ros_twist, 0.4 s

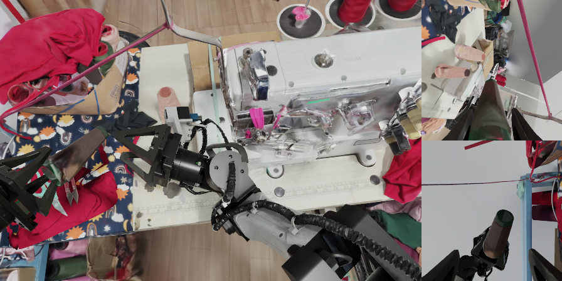R 303 193 217, 23 95 19, -7 21 -97, 80. L 266 305 237, 84 -43 -33, 39 6 92, 44. Camera 133 36 649, 40 2 -92, 2 -100 -1

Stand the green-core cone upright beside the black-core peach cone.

right_twist: {linear: {x: 0.024, y: 0.054, z: 0.010}, angular: {x: -0.01, y: 0.02, z: -0.03}}
right_gripper: {position: 0.080}
left_twist: {linear: {x: 0.002, y: -0.008, z: 0.010}, angular: {x: 0.00, y: -0.02, z: 0.00}}
left_gripper: {position: 0.000}
